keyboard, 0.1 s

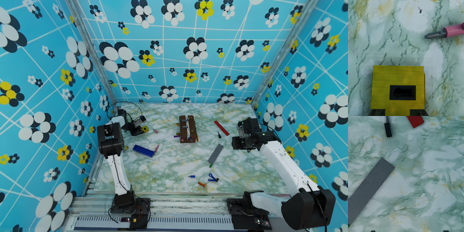R 356 723 396, 1 91 41, 100 -1 0, 57. L -250 869 594, 51 81 29, 51 -1 -86, 39. Camera 883, -1 77 64, 100 1 0

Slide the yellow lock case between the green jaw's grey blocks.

R> x1 L> a1 r3 x39
